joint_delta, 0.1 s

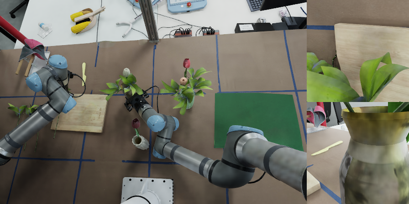R joints 22 -33 40 -3 68 31, 581 107 57, 69 57 -45, 63 -77 0, 70. L joints -55 -120 -87 -57 -118 -27, 517 498 119, -35 40 -85, -6 -91 -41, 4. Camera 166 -193 1093, 33 15 -93, 3 -99 -15

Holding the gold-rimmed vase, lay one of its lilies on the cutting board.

R500500500500500500459 L521493574469495479497
